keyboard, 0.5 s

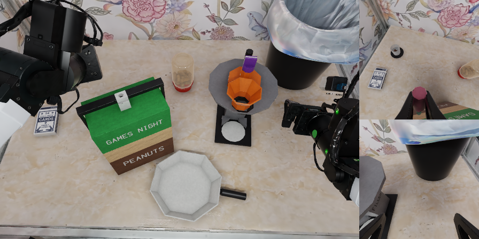R 313 553 361, 3 45 89, 99 10 -8, 95. L -226 408 387, -18 64 75, 97 -1 25, 17. Camera 710, -2 86 51, 100 2 0

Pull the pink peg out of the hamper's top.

L> a32 f43 w11 k13 q2 l3 x6
